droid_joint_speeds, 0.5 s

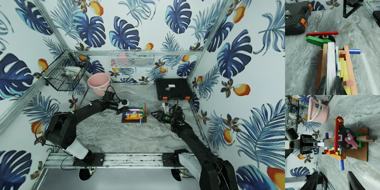R joints 8 61 29 -1 -46 46, 272 -148 164, 47 79 -39, 6 -47 -88, 50. L joints -13 99 63 -20 54 56, 326 48 146, 4 -86 -50, -100 0 -7, 16. Camera -56 -61 808, 63 0 -78, 0 -100 0

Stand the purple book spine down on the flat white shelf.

[0.00, 0.00, 0.00, 0.00, 0.00, 0.00, 0.46, 0.00, 0.00, 0.00, 0.00, 0.01, 0.00, 1.00]
